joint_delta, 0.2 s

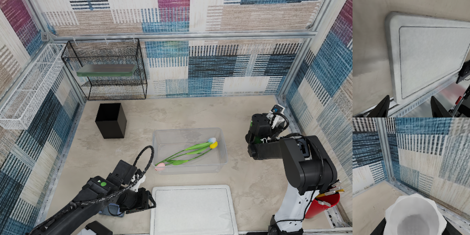R joints 5 106 46 50 55 9, 444 -406 155, 62 -77 -11, -78 -63 2, 54. L joints -30 53 30 -49 27 -34, 116 147 78, -2 -53 -85, 1 -85 53, 53. Camera -117 30 872, 63 0 -77, -2 -100 -2

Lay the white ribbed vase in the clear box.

R504477507468495499493 L500500500500500500501
